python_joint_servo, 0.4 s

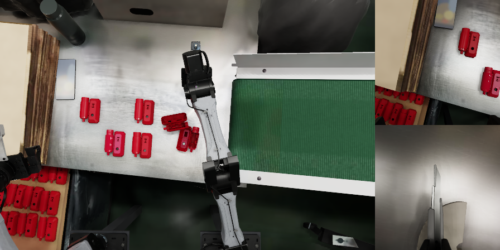R joints 13 150 135 -46 6 9, 610 -110 48, 51 1 -86, 2 -100 0, 12. L joints 29 85 98 -75 9 16, 308 368 294, 49 9 -87, 17 -98 -1, 94. Camera 286 -92 1083, 12 1 -99, 0 -100 -1
right.servo_j([0.228, 2.611, 2.360, -0.795, 0.105, 0.165])
right.gripper.move(0.012)
left.servo_j([0.504, 1.476, 1.712, -1.304, 0.160, 0.283])
left.gripper.move(0.094)

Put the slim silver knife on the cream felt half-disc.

right.servo_j([0.228, 2.655, 2.357, -0.756, 0.102, 0.166])
right.gripper.move(0.008)
